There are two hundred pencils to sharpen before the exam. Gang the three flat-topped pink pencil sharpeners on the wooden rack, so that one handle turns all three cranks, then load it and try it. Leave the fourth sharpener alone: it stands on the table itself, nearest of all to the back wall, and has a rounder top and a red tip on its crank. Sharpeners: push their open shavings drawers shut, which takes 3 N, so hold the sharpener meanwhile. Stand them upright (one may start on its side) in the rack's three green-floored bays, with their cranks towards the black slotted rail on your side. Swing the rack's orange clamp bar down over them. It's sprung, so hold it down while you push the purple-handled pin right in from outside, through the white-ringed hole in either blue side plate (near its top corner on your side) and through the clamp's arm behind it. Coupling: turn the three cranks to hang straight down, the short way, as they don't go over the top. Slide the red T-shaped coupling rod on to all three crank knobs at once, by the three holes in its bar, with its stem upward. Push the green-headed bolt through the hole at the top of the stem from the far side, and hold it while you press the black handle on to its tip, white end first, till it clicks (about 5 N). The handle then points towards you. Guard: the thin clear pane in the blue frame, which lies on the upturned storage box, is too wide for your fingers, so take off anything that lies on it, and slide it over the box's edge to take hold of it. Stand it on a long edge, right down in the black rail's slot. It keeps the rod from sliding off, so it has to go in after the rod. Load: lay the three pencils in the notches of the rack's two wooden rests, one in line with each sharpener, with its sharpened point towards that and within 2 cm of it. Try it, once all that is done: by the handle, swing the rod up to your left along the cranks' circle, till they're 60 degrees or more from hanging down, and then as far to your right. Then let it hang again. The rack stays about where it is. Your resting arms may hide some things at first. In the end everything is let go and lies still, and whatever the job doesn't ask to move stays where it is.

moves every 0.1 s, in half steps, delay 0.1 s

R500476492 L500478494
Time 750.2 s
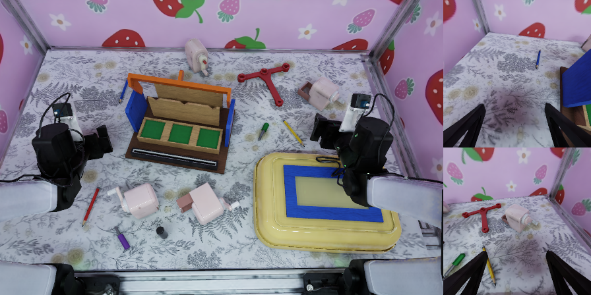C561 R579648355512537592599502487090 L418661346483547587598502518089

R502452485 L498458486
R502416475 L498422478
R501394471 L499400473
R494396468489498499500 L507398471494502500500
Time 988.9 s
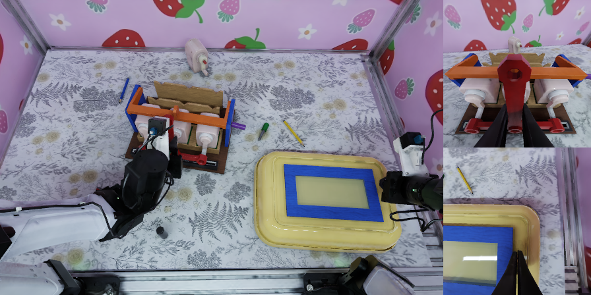C561 R600650312501587550600501496000 L475652335516533593598503482020

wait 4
L500500502
L501500504
L503500505500502500490
L503502505
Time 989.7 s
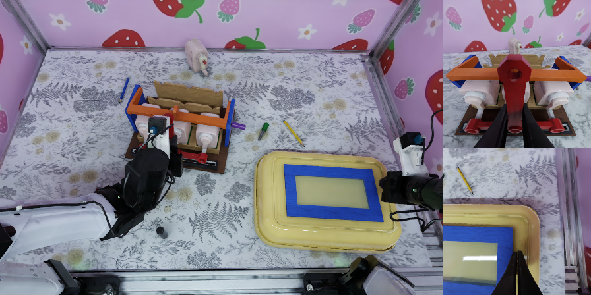C561 R600650312501587550600501496000 L475652336516533593598503482020

L502502508
L502502508
L502500510
L504498507
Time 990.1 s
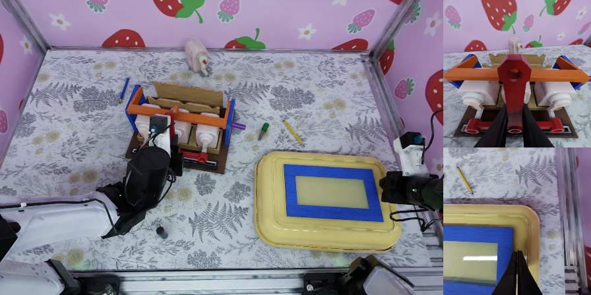C561 R600650312501587550600501496000 L476652336515533593598503483020

L503498505
L503498503
L503498503
L503498503
hold
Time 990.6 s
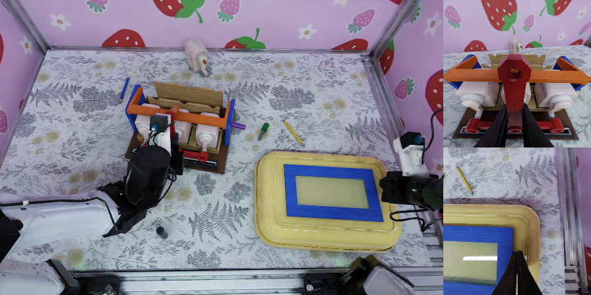C561 R600650312501587550600501496000 L476652337515533593598503483020

hold
hold
hold
hold
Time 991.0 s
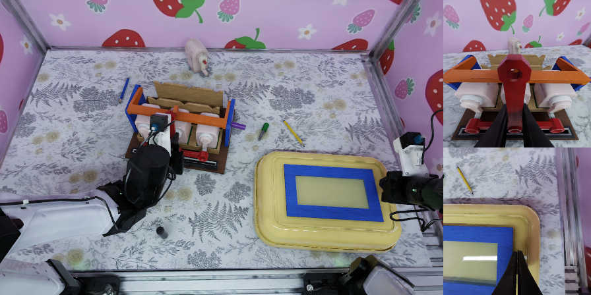C561 R600650312501587550600501496000 L476652337516533593598503482020

L502498500504502499490
L502498501508502498490
L502498500514502497490
L500498498517502496490
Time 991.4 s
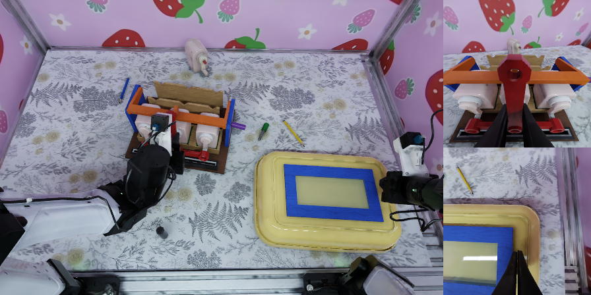C561 R600650312501587550600501496000 L476652338517532593598503481020

L499498496519500495490
L497498495521500495490
L499498494522500497490
L496498493520500497490
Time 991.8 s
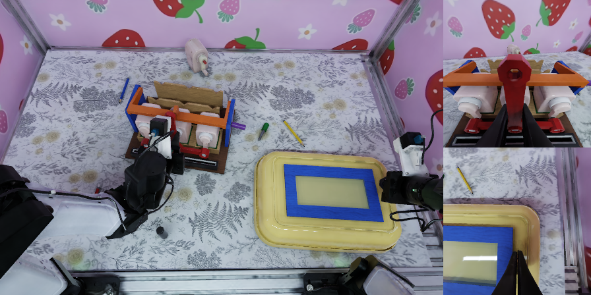C561 R600650312501587550600501496000 L476653339518522596598503481020

L494498491516500496490
L496498493512500497490
L498498492508500498490
L499498494
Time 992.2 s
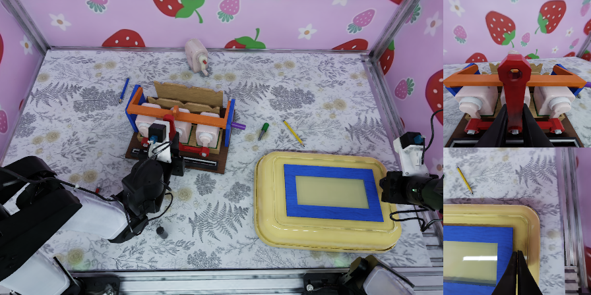C561 R600650312501587550600501496000 L476653338518514597598503482020

L499498494
L499498496
L499498496
hold
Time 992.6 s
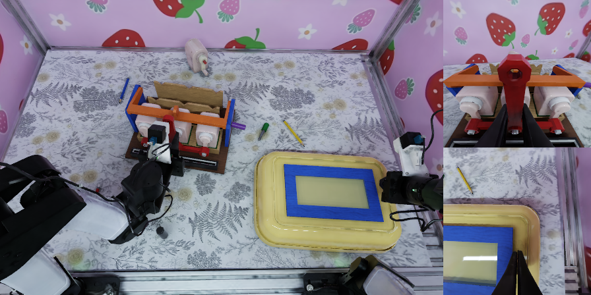C561 R600650312501587550600501496000 L476653338518513598598503482020

hold
hold
hold
R500504502 L500502498498500500521
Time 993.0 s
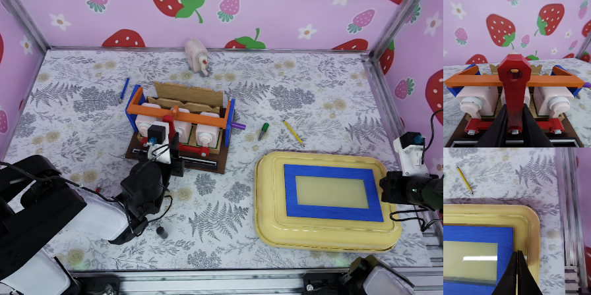C561 R600650312501587550600501496000 L476652338518513598598503482020

R499510502 L500502498498500500521
R499516502 L500502498498500500518
R500522502 L498506499
R498530500 L495506479
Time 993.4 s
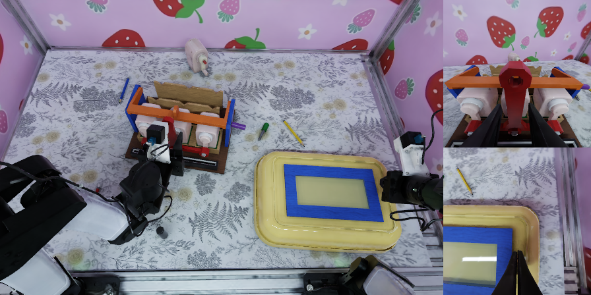C561 R600650313501586550600501496000 L476652338518511598598502482039

R498534499 L492502459
R498534500 L496496437495500495500
R500532500 L503490431495500489500
R500526500 L518492440492498475500
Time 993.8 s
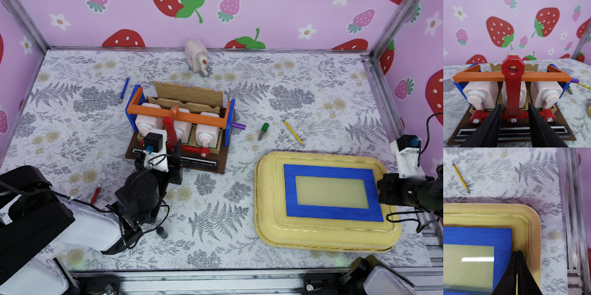C561 R600654313501586550600501496000 L476650331520511597598501479039

R498522499 L528498447489498466500
R495524495 L534504456486498460500
R494524493495500503500 L537506460485498456500
R490522492495500503514 L538506462484498453500
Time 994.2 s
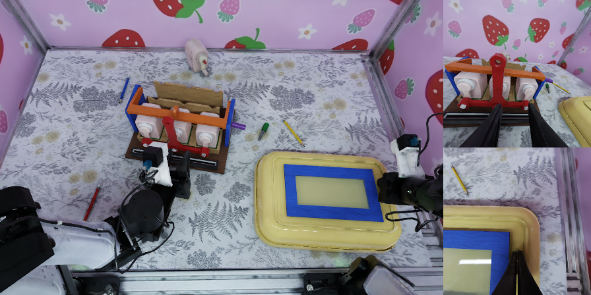C561 R601654314502585552600500496000 L483648322526510596596484476039

R483522490493500504507 L541504465483498451500
R481522490493500504511 L543504466483498449500
R478522487492500502505 L546506470483498449500
R478522487492502500514 L546514470481498451500
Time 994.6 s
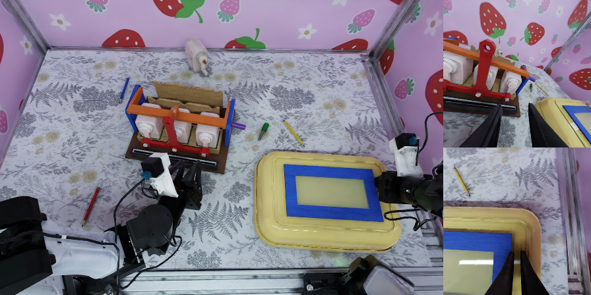C561 R600654315502585553600500497011 L491647315531509595588459475039

R476524486492502500509 L546518470481498451500
R474522486492502500514 L545516468481500449495
R475524484490502501510 L545514468480500447495
R475522484490502502514 L545516468478500448494
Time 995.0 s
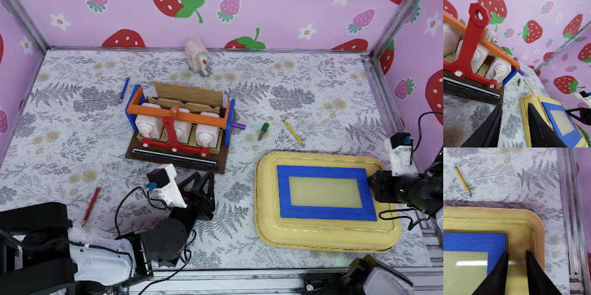C561 R598654315504585553600497497029 L499649309536510593575438478036

R477522483490504502510 L547516467478500448500
R475522484490502502514 L549520467478500448495
R475522484490502502510 L549522465477500448500
R475522484490502502514 L548524463477500448495
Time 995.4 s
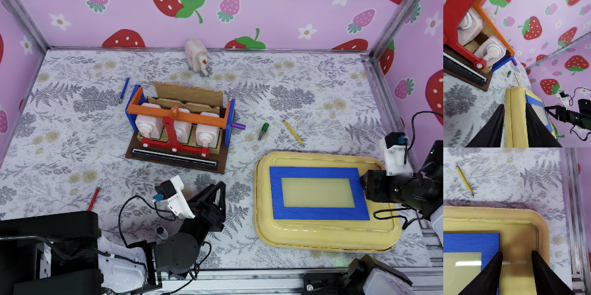C561 R595654315505585553600496497047 L507650303541510591556419483030

R477522483490504502510 L550522461475502449500
R477522483492502502514 L549526459475502449500
R477522483492502502510 L549526459473502451500
R477522483493502504514 L549528457474502453500
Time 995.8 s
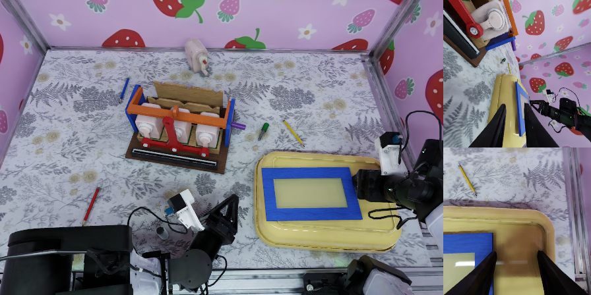C561 R593654315506585553600495497065 L515653296547509588533406492026

R477522483491502504510 L549528457472502455500
R479522483491502504514 L537526466479500464500
R477522483490502502510 L525522477483498473500
R481522482490502502510 L510518491488496486500
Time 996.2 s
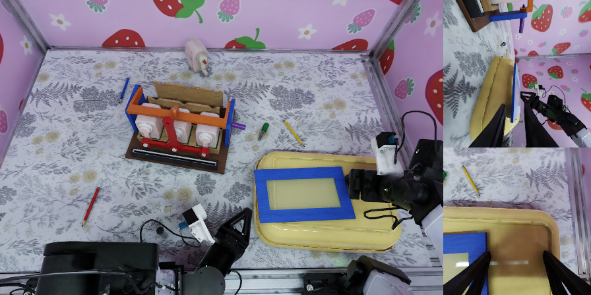C561 R591654315506584553600495497083 L522654289552508585512401502026

R487522483490502502505 L503514497492496494500
R493522481490502502500 L501514498
R493522481490502502500 L501514498
R493522481490502502500 L501514498
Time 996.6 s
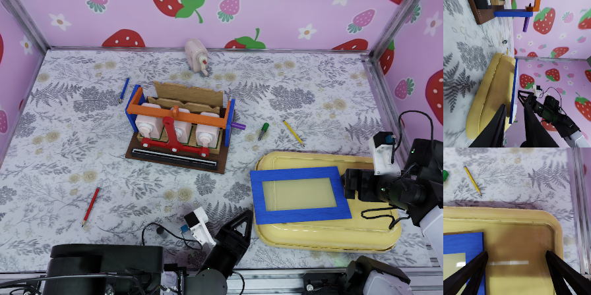C561 R589654315506585553600495497089 L523655289551508586506400506026

R493522481490502502500 L501514498
R494522483490502502500 L501514498500500506500
R494522483490502502500 L500514498500500506500
R496512484490502502500 L500512500
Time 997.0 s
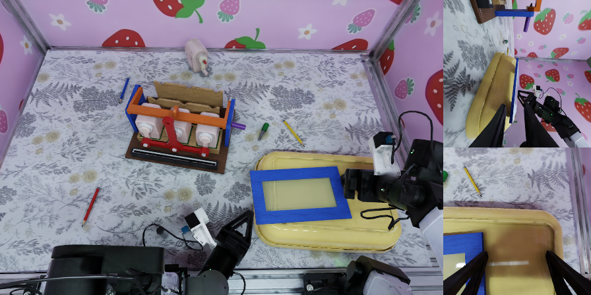C561 R589654316506584554600495496090 L523655289551509586506400507026

R498504484490500502500 L500508500
R500490484492500502500
R500480485490500502500
R500476485492500502500
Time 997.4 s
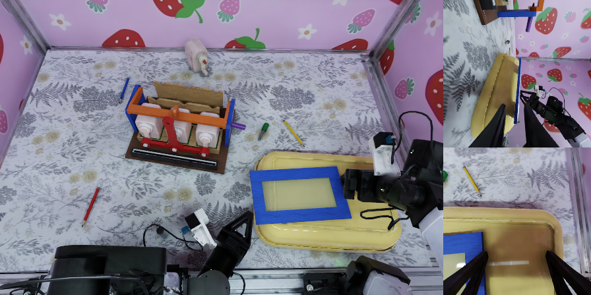C561 R589654315506585552600495496090 L523656289551510586508401507026

R502468493
R504464501
R506458509
R508454515508498498500
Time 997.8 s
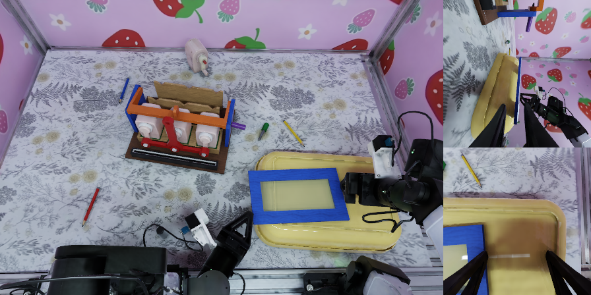C561 R588653311504589546600497496090 L523656289551510586508401507026

R509452518510498498500
R509450520512498497495
R510452522514500497495
R510456522514500497500
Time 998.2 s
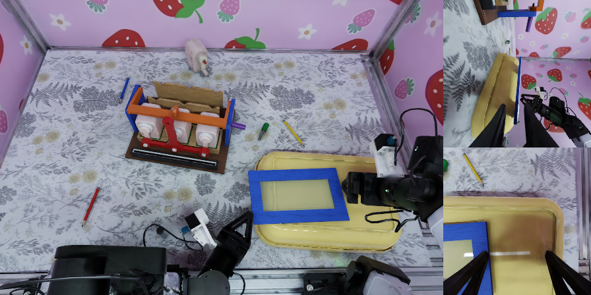C561 R588651311504590544600498496087 L523656289551510586508401507026

R510460524514498497500
R511462526514498497500
R511462526516498496500
R511464526516500496500
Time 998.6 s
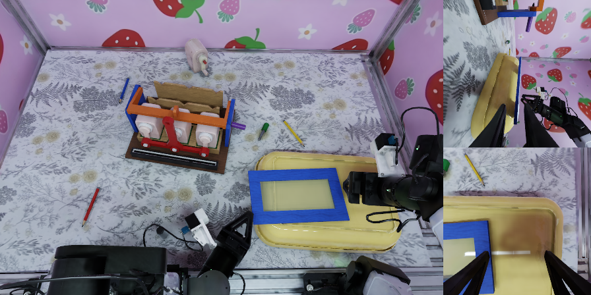C561 R588650310503590544600498496085 L523656289551510586508401507026

R511464526516500496500
R510468524514500497500
R509478518512498497500
R505490511507498496500
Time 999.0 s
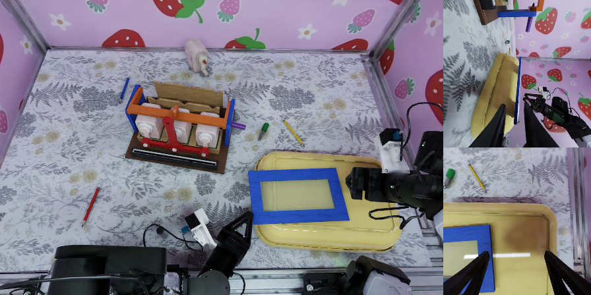C561 R589647312504588547600498495085 L523657289551510586508401507026

R501496506
R501498504
hold
hold
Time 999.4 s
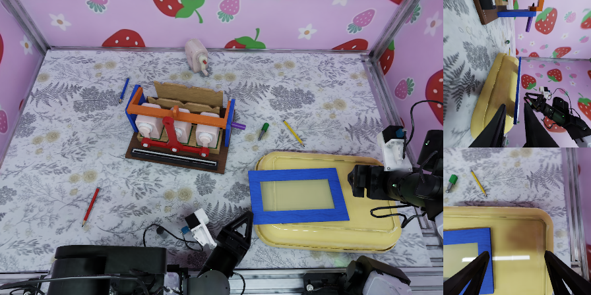C561 R589646313505586550600497496085 L523656289551510586507401507026

hold
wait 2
R492502518500494500500 L502500510
R486500541500486500500 L504500517
R476496566504478499500 L508500525
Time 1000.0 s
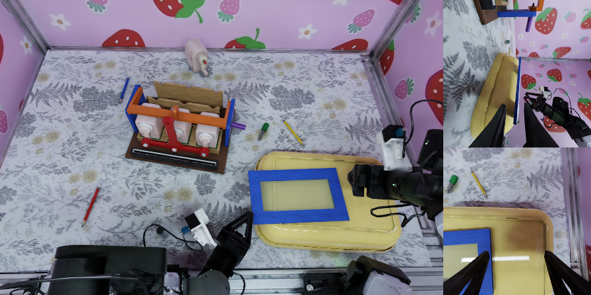C561 R589646314504586550600496497085 L523656289551510586507401507026

R470488586508472500500 L511498528
R474488577510476499500 L513498526
R468488578513474501500 L514500521
R460492578513472501500 L516502521500500502500
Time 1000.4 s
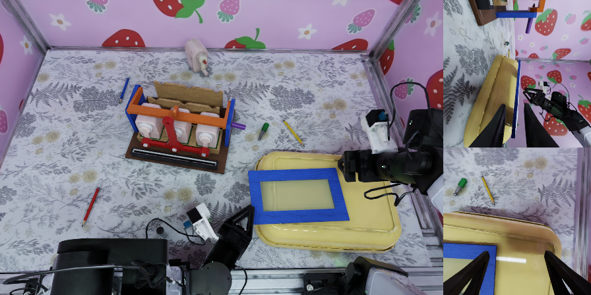C561 R585646324498586550599496509085 L524656292550509586506400507026

R457496573511474501500 L513502519
R453502574511474501488 L513502519
R449506575511474501488 L511504520
R450508572511474503494 L511506518
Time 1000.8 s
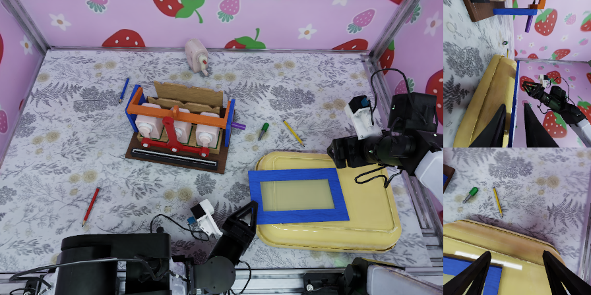C561 R578648336491585553597495524074 L526656295550508586505400507026

R445516570511474503481 L508506515
R444520566511474503481 L507506511
R442522564511474503490 L504506509
R458512546509482504500 L504506509
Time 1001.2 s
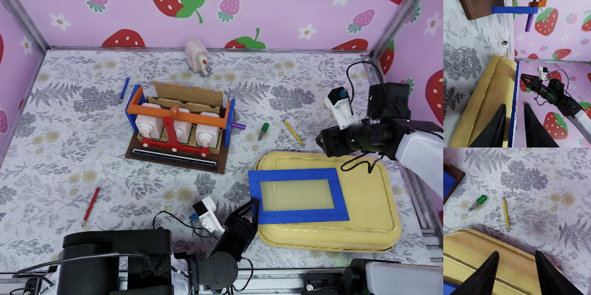C561 R572652343485583553594495535056 L527656296550509586505400507026

R464510538509486504483 L502506508
R467508533509488502483 L502504508
R465514534507486502491 L502504508
R466518529505488503500 L502504508
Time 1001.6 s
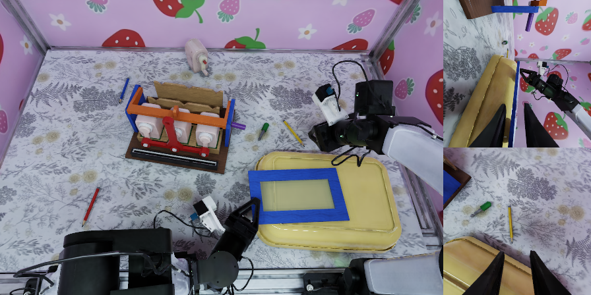C561 R566655349480582554591494542039 L527656296550509586506400507026

R473514523505490503500 L501502506
R474508521505490503500
R479504516503492503500
R479506516501492504493
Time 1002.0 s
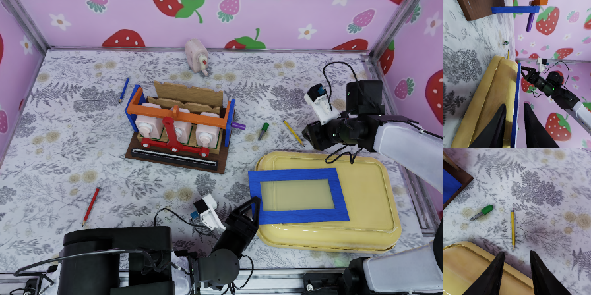C561 R564657351479581555589493544039 L528657297550510586508401507026

R479510514501492504493
R477512514501492504500
R476512512501492504500
R482508509500494502500
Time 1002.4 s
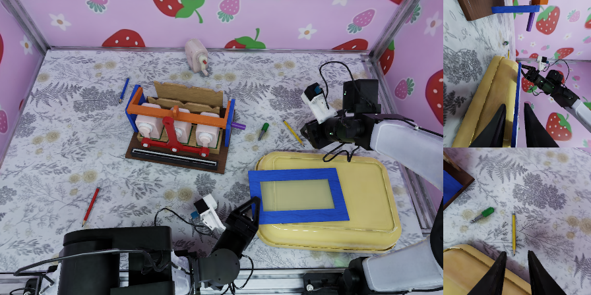C561 R563658352477580555588493546033 L528657297550510586508401507026

R485504506
R487502505
R489502505
R489502505
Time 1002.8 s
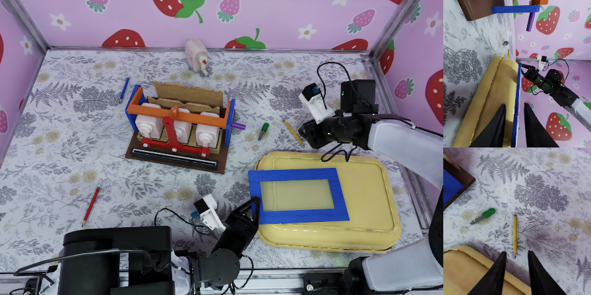C561 R562658353477580555588493547033 L528657297550510586508401507026

R490502502
R494502501
R496502499
hold
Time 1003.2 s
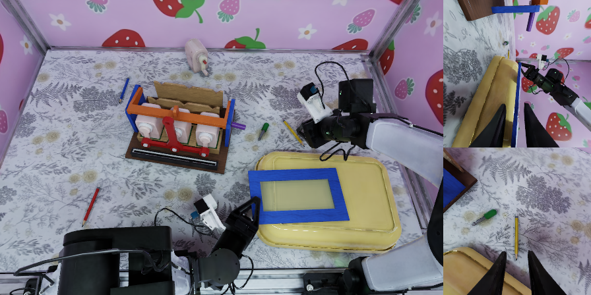C561 R561659353476580555587494548033 L528657297550510586508401507026

L500498500500500498473
L500498500500500498473
L500498500500500498492
L496520499498502509500
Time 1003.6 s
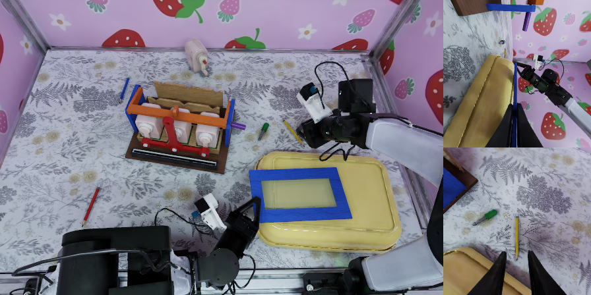C561 R561659353475580555587494548033 L528654297550507586503400506005

L496520499498502509500
L496520499500502508500
L495518497500502508496
L495518497500500508496
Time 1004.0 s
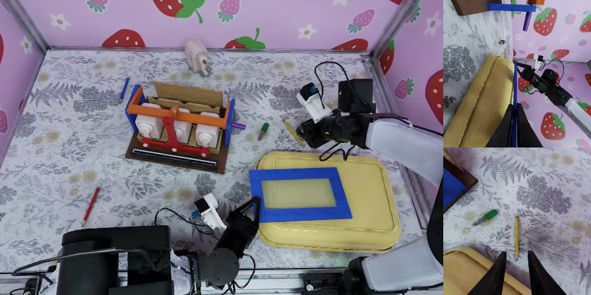C561 R561659353475580555587494548033 L528654297550507586503400507005

L495518497500500508496
L495516497500500508496
L495518497500500508496
L495516497500500508496
L498514499500500508496
L498512499500500508496
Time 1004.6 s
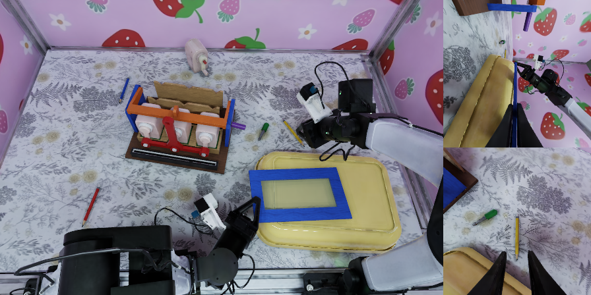C561 R561659353475580555587494548033 L528654297550507586503400507005

L498512499500500508496
L498512499500500508496
L496512499500500508496
L496512499500500506496
L496512499500500506496
L498510500500500506496
L498510500500500506496
L498510499500500506496
L498510499500500506496
L498510500500500506496
L498510500
L498510499
L498510499
L498508500
L498508500
L500508500
L500508500
L500508500
L498508499
L498494499
L498480500
L498456500
L498436500
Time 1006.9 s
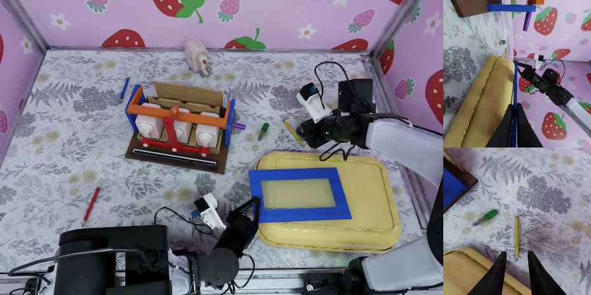C561 R561659353475580555587494548032 L528654297550509586505400507005

L481418499504500499496
L468402498505500495496
L441388496506498492496
L425374496505498488496
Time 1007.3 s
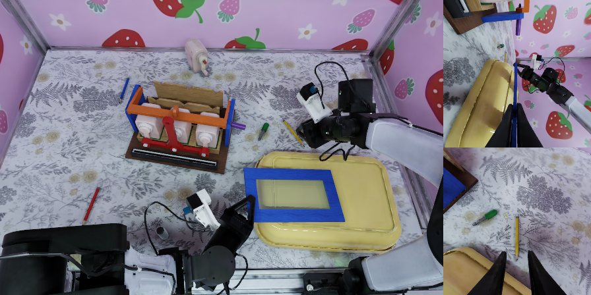C561 R561659353475580555587494548032 L523648296550514585516402507005

L419380498502498485496
L424388501497498480496
L433394505496496474496
L434400507491496471496
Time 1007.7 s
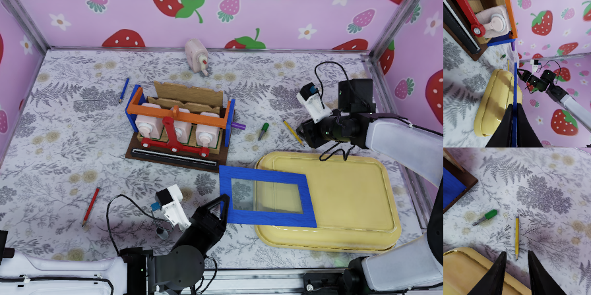C561 R561659353475580555587494548032 L508641294549521584529405507005

L432404507488496470496
L432406509486496470496
L432414509482496471496
L432420507480496472496
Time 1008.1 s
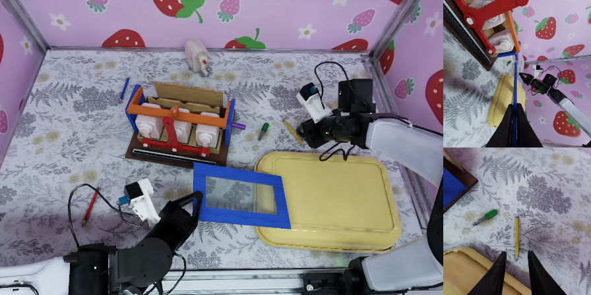C561 R561659353475580555587494548032 L494636294548530583536408513005

L434424507479496474496
L434424509477496475496
L443404512477496465496
L467372517483494449496
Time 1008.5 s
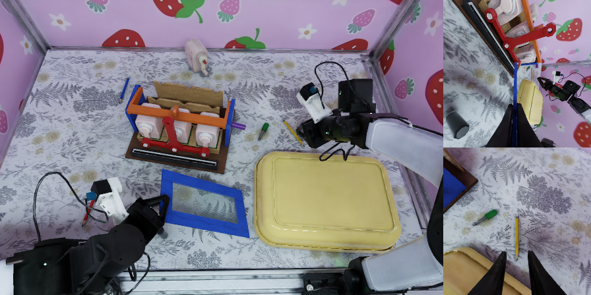C561 R561659353475580555587494548032 L476642294538551577552419528005

L470372520485496450496
L473378523486498452496
L490382525494500454496
L491392529494504458496
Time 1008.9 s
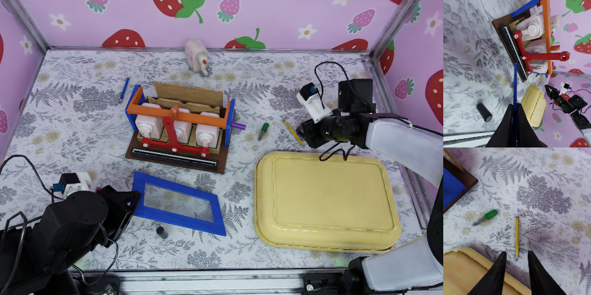C561 R561659353475580555587494548032 L462639296532567567549428549005

L490398535495506462496
L485406545489504466496
L491412552491506471496
L498420558495510472496
